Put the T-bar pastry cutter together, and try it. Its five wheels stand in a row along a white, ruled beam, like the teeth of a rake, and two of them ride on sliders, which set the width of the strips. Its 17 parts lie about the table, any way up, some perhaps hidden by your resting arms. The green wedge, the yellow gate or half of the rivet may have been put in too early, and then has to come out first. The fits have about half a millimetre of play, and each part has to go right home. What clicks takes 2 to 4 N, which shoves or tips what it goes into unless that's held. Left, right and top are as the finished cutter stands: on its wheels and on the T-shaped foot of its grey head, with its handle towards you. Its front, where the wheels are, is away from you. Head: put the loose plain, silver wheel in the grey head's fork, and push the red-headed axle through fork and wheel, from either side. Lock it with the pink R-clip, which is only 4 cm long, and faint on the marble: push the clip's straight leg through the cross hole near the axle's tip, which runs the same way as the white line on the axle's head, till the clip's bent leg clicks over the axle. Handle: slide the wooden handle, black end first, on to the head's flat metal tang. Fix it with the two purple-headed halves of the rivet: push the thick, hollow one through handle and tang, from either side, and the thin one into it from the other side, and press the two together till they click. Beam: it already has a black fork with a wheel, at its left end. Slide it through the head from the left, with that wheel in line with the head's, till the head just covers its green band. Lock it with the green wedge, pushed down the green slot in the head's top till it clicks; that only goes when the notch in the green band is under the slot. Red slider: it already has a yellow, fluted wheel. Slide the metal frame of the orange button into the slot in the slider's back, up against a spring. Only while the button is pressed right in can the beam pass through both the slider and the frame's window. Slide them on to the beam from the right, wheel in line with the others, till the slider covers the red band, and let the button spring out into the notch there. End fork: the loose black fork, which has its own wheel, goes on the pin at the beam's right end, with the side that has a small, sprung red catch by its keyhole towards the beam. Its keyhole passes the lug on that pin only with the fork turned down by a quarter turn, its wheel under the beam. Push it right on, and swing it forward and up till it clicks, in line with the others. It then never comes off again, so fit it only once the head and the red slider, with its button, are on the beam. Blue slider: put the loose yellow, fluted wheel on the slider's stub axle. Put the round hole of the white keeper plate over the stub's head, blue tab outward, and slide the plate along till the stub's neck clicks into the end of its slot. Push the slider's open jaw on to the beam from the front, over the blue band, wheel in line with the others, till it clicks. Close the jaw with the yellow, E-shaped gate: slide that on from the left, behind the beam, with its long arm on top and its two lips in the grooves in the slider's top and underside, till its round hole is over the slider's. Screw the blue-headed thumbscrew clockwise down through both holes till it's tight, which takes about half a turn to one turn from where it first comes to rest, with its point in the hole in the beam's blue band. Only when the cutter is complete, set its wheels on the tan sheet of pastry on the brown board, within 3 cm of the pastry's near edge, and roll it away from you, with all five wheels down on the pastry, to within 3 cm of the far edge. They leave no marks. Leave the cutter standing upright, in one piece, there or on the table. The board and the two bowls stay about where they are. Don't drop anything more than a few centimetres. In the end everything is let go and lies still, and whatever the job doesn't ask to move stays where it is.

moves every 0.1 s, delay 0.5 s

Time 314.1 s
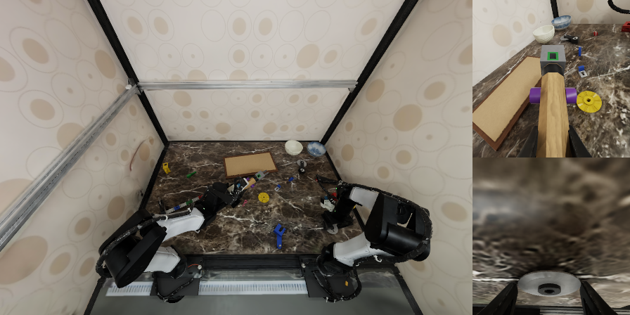C551 R617700300502596472599501511060 L511668338567537564560524424028

hold
hold
hold
R500493501
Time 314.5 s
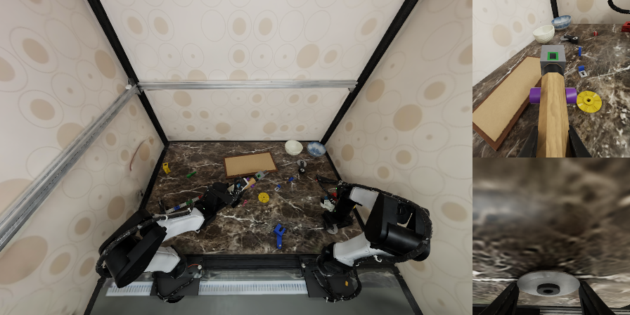C551 R617700300502596472599501511060 L511668338567537564560524424028

R500486501
R500480501
R499475500
R500472501
R499472499
R498479498
R498486497
R498491497
